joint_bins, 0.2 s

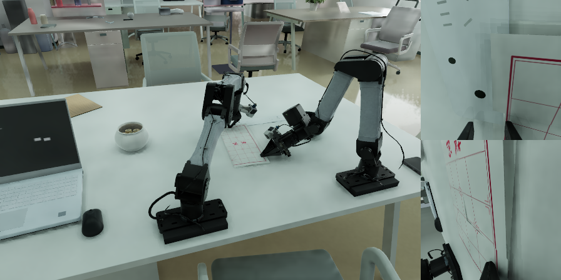R joints 33 104 26 34 -37 60, 229 -34 14, 15 82 -55, -10 -55 -83, 0. L joints -34 159 152 -68 -9 63, 494 8 20, 30 -1 -96, -95 10 -30, 31. Camera -555 434 631, 81 -26 -53, -30 -95 1

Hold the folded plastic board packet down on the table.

128 128 128 128 128 128 0 128 128 128 128 128 128 83
